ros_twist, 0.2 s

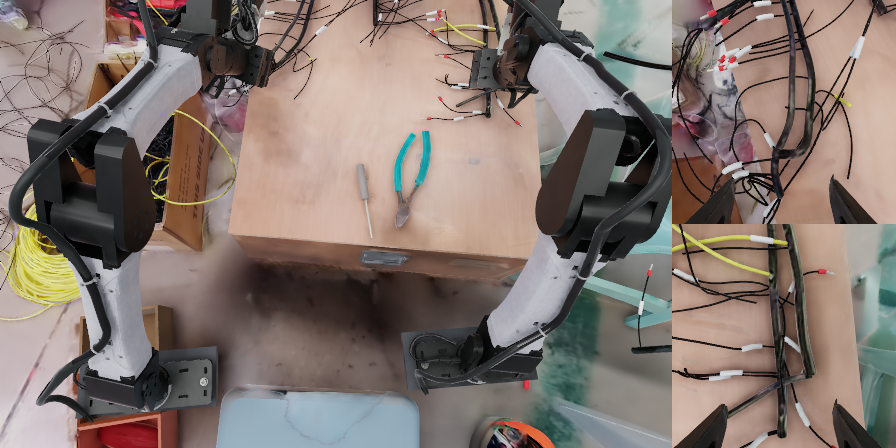R 513 -382 76, 46 -22 -86, -21 -97 13, 73. L 572 80 81, 55 -31 -77, -47 -88 1, 65. Camera 51 -15 731, 28 -5 -96, -7 -100 3

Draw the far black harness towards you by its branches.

right_twist: {linear: {x: 0.060, y: -0.044, z: -0.006}, angular: {x: -0.02, y: 0.01, z: 0.08}}
right_gripper: {position: 0.076}
left_twist: {linear: {x: 0.052, y: -0.037, z: -0.031}, angular: {x: -0.03, y: -0.05, z: -0.08}}
left_gripper: {position: 0.062}
